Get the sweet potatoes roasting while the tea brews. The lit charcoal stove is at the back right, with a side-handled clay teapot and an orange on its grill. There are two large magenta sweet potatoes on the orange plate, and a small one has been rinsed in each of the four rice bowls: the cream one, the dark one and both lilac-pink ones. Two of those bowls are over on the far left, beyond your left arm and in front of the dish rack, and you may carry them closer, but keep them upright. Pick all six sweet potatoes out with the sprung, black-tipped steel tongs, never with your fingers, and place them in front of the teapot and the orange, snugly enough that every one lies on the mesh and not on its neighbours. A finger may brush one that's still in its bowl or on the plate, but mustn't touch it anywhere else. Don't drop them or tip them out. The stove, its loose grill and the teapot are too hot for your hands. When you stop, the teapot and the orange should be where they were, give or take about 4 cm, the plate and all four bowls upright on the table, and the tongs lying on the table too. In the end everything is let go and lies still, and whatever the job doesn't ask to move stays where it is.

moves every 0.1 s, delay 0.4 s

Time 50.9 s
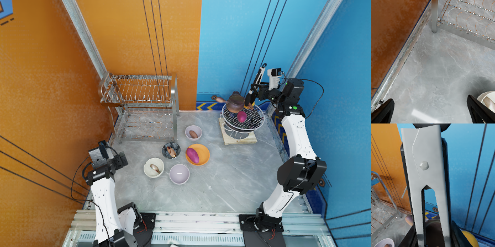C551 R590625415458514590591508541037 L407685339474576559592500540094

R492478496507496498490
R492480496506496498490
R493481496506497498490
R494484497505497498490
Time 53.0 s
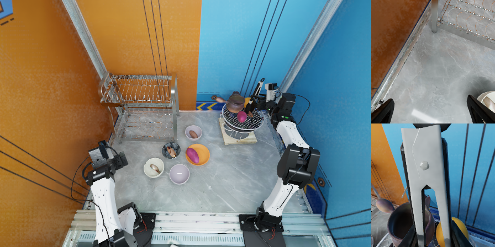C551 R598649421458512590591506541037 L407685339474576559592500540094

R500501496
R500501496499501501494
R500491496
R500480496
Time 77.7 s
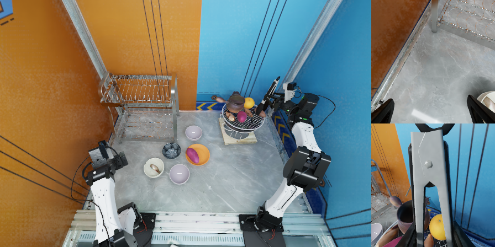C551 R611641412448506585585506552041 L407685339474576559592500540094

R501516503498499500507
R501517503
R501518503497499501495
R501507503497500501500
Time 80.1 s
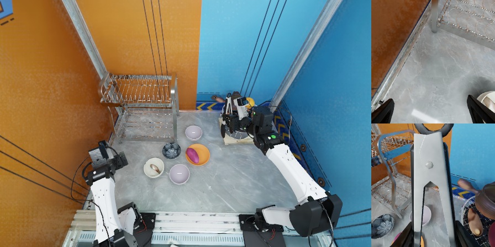C551 R548644378451532581586504551048 L407685339474576559592500540094

R455532474500509501500
R461530480499506500500
R467528483498504499500
R485514493500504501500
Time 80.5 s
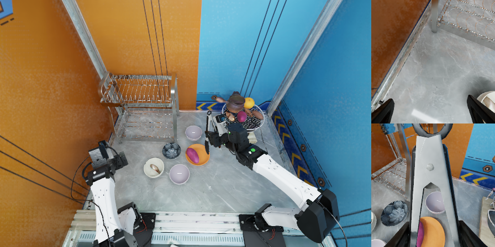C551 R528660366453540579586502550057 L407685339474576559592500540094

R496501500502505502500
R502494504503505503500
R501493504502504503500
R501494503502503502500
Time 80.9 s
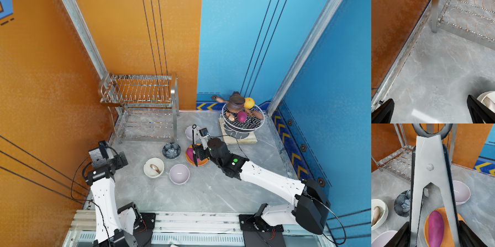C551 R514673357454546576586501552057 L407685339474576559592500540094

R501495502502503502500
R500496502502502501500
R500497501
hold
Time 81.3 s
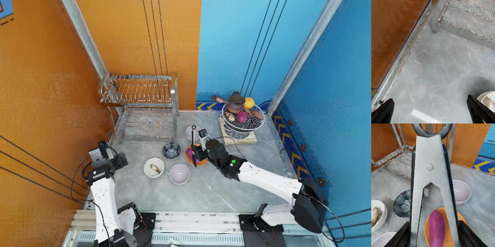C551 R513673357455545577587502550057 L407685339474576559592500540094

hold
hold
hold
R496499505506500503500
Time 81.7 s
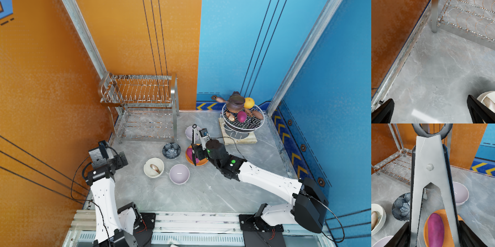C551 R514672358456543579588502548057 L407685339474576559592500540094

R493497511512500507500
R488495519521499511500
R484490526527499514500
R486491525528499515500
R489490521527499516500
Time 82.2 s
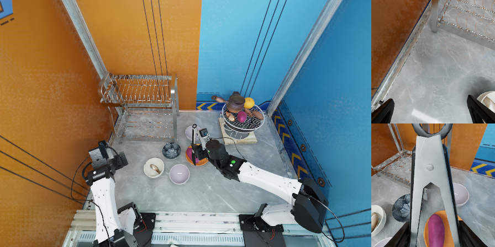C551 R513672358456540580588503547057 L407685339474576559592500540094

R496496514521500514500
R498503508516500511500
R500508504510500506500
R501512503506500503500
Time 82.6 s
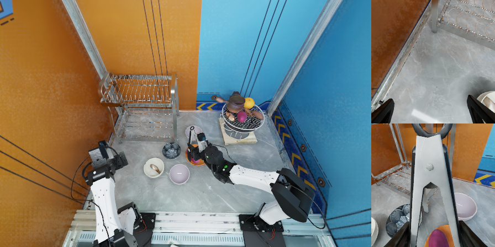C551 R509679363452522585587502549057 L407685339474576559592500540094

R502505503504500501500
R502499503504500501500
R502496503503500500500
R502498503
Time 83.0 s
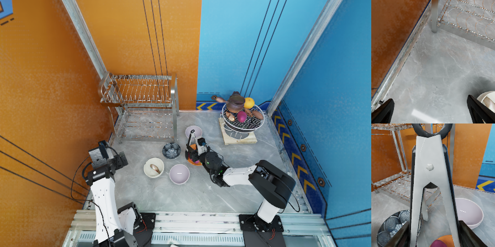C551 R508686365451510586587503549057 L407685339474576559592500540094

R502501503
R502502503
R502502502
R501502501
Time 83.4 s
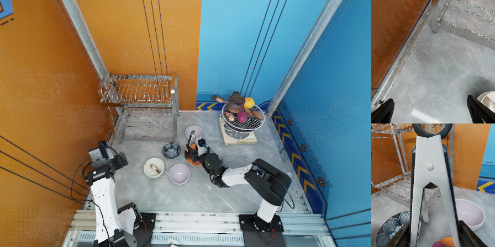C551 R507686366451506587587504549057 L407685339474576559592500540094

hold
hold
hold
R500501500500500500480
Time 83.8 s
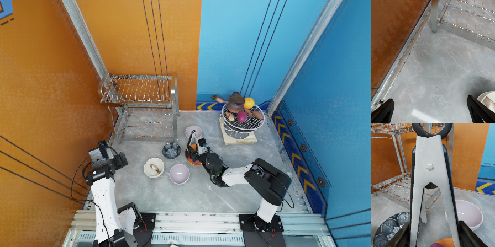C551 R508686366451506587587502549057 L407685339474576559592500540094

R500501500500500500480
R500500500500499500488
R500500500500500500490
R500500500500500500490
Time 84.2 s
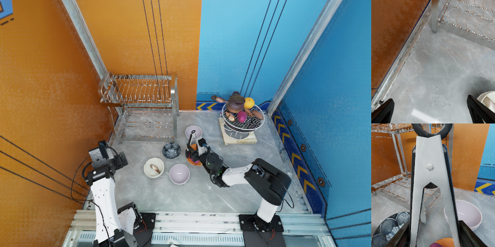C551 R508686366451506587587502549053 L407685339474576559592500540094

R500500500500500500490
R500487500
R500474500
R504456501498502498490
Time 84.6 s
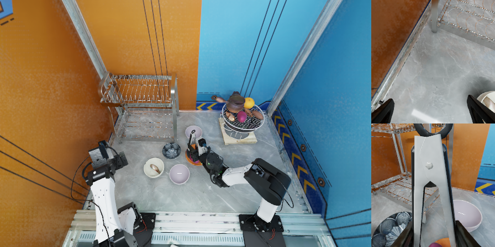C551 R508686366451506587587502549048 L407685339474576559592500540094

R507438503497504496490
R527423511498514497490
R547424517498523497490
R563435522497530495490
R570443523496533495490
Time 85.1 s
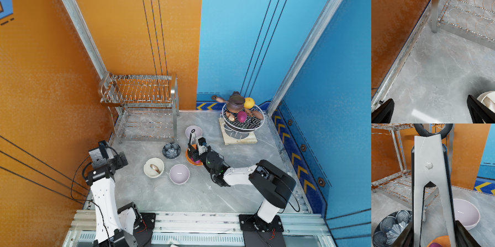C551 R509682366451510587587500549048 L407685339474576559592500540094

R570443521496534495490
R571437518497533497490
R572431516499533498490
R573429514499533499490
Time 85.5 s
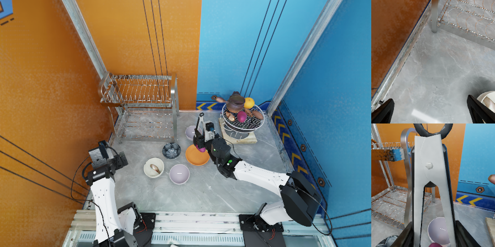C551 R520657372469507595595500531048 L407685339474576559592500540094

R574430513500534500490
R573434513500535500490
R576451517499537501490
R579465518499539501490
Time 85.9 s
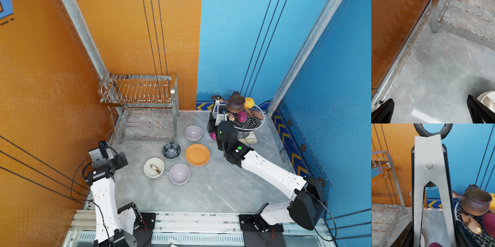C551 R539638380500509600600497500048 L407685339474576559592500540094

R581490518500540502490
R581506517502540503490
R574529515502537503490
R567539514504534503490
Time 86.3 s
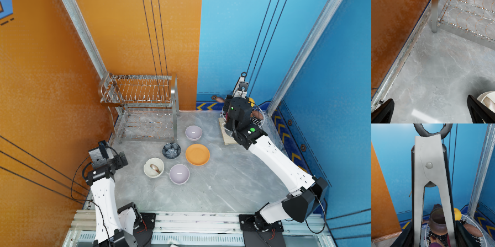C551 R561615387534504594594501465048 L407685339474576559592500540094

R551539510503526502490
R538537508501520501490
R520519503502512501490
R510504498504507502490
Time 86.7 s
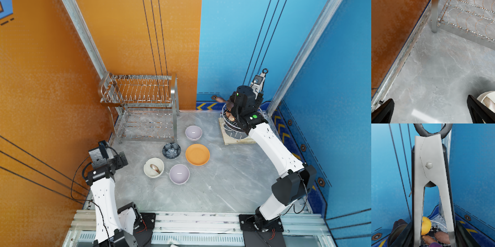C551 R587620396568505573573499432048 L407685339474576559592500540094

R504494494505504502490
R502492493505503502490
R502493494503502501490
R502494494503502501490
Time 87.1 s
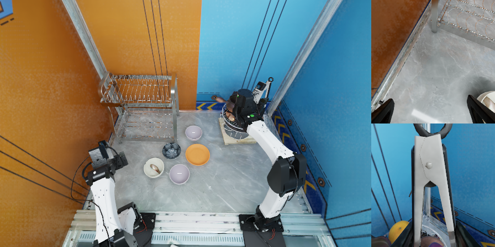C551 R598633400580506559560496420048 L407685339474576559592500540094

R502495494
R501495495
R501495496
R500495496
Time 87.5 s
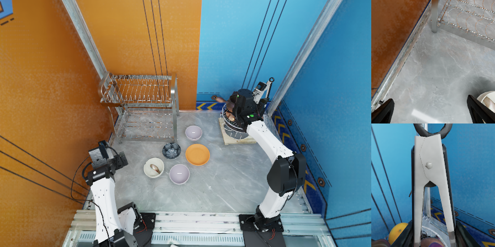C551 R599633400581505558558498419048 L407685339474576559592500540094

R500495497
R500495497
R500496497
R500497498
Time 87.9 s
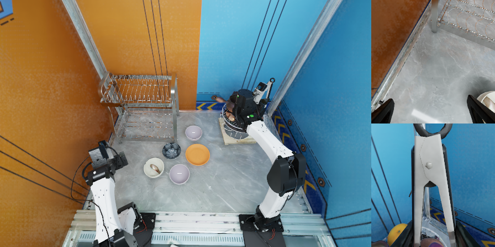C551 R599633399582505557557499418048 L407685339474576559592500540094

hold
hold
R499502502
R499502501
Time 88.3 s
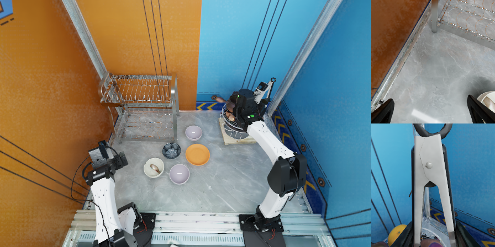C551 R599632398582505557557501418048 L407685339474576559592500540094

R500502501
R500502501
R500501501
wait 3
R499513501
R499524501
R500531501
R500526501
R500515501503500501490
R499509501504500501490
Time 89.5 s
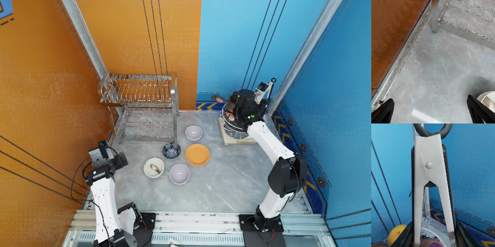C551 R599633398582505557557500418048 L407685339474576559592500540094

R500505501504500501490
R500503501503500501490
R500500501502500501514
R499499501501500501506
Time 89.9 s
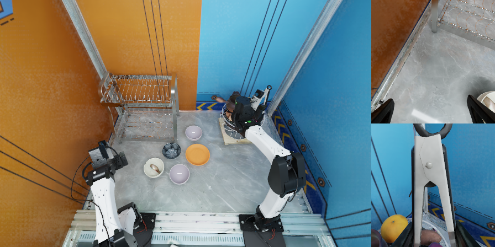C551 R599643398582506557557497418048 L407685339474576559592500540094

hold
R500499501501500500495
R500489501
R500478501
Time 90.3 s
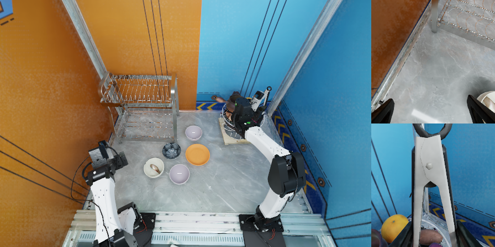C551 R599644398582505557557499418055 L407685339474576559592500540094

R500465501
R500457501498500500500
R482462494495493500500
R463472487491485501500
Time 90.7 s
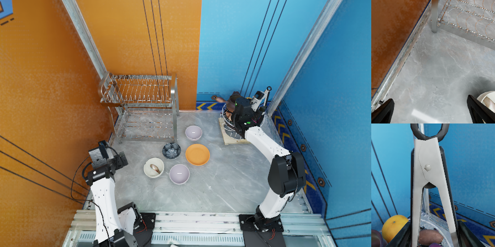C551 R599643398582505557557500418055 L407685339474576559592500540094

R439495479490476502500
R423505472492470504500
R419513467493468504500
R421521467492468504500
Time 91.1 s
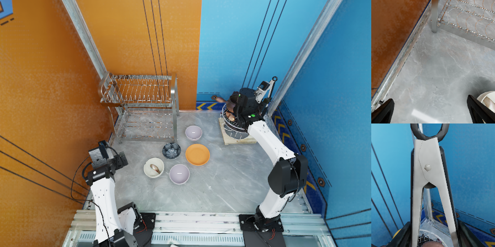C551 R598628397581504558558504419055 L407685339474576559592500540094

R422527469492469503500
R421530470492469502500
R421532470492469502500
R421531469492469502500
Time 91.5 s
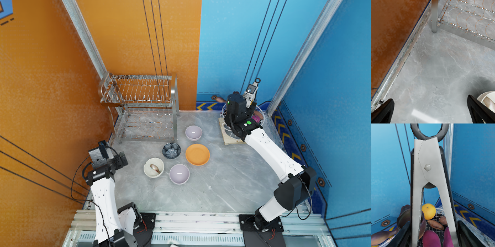C551 R573627388559511580580503440055 L407685339474576559592500540094

R422530468493469502500
R422531467493469502500
R422532467493469501500
R421530467494469502500
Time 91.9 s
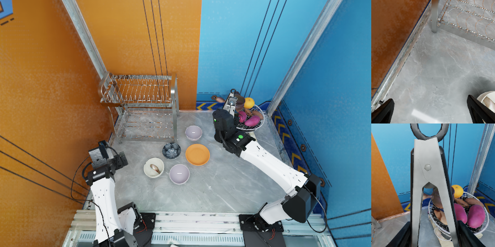C551 R547635378529518594595502470055 L407685339474576559592500540094

R419530467494468501500
R416534468494468500500
R414540468493467497500
R414543466493467496500
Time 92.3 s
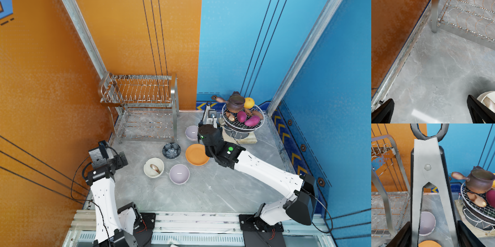C551 R523644368498526597600501502055 L407685339474576559592500540094

R414541465494466495486
R415536464495466496486
R415529464496467497492
R417525464497468498500
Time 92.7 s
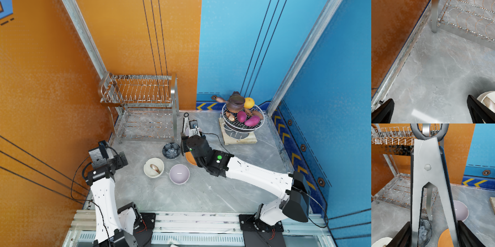C551 R498653357468532589594504533055 L407685339474576559592500540094

R432518472499474499500
R446515479500481499500
R467508489501488500500
R480501494501493501500
